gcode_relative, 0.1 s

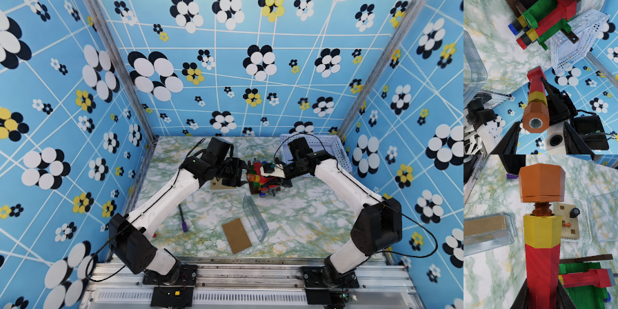R 310 -72 205, 4 73 -69, 98 11 18, 26. L 290 16 273, 26 -73 -64, 84 -15 52, 43. Camera -124 65 896, 64 1 -77, 1 -100 0

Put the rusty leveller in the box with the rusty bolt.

T1 G91 G1 X0.0 Y0.0 Z0.0 A0.0 B0.0 C0.0 S0.0
T2 G91 G1 X0.2 Y0.5 Z0.2 A0.5 B-1.5 C-1.2 S43.0
